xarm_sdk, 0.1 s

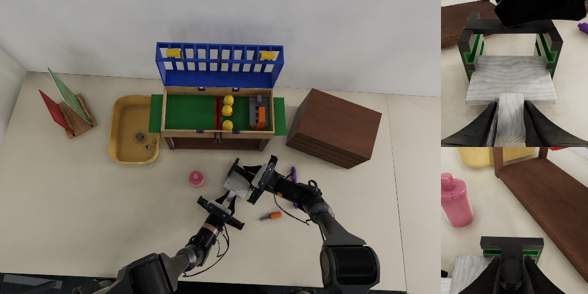R 383 -102 81, 38 77 -51, 89 -45 -1, 18. L 308 -64 28, 79 -43 -43, -48 -88 -1, 20. Camera 195 -3 1002, 28 -2 -96, 5 -100 3
right.set_servo_cartesian([382.9, -102.4, 80.9, -178.6, -59.5, 61.9])
right.set_gripper_position(152)
left.set_servo_cartesian([307.6, -64.1, 28.2, -178.7, -64.8, -30.0])
left.set_gripper_position(168)

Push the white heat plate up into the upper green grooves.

right.set_gripper_position(0)
left.set_servo_cartesian([288.0, -53.5, 27.2, -180.7, -64.4, -27.7])
left.set_gripper_position(0)
